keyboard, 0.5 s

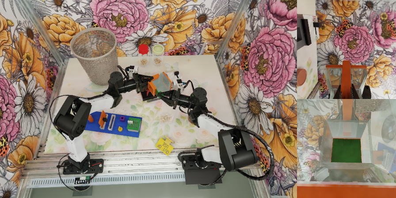R 62 702 436, -96 0 28, 0 100 -1, 10. L 14 704 536, 94 0 33, -1 -100 1, 12. Camera 937, 0 86 51, 100 0 0

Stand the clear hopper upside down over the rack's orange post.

R> z26 L> a1 f2 s1 x12
